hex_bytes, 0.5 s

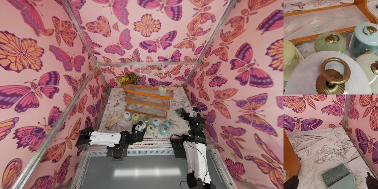R 419 666 344, 19 26 95, 98 0 -20, 94. L -13 781 243, 43 52 74, 86 3 -52, 75. Camera 893, -1 77 63, 100 1 0

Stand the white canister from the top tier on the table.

8008008008008008000006087F586E7E37CC80E60D
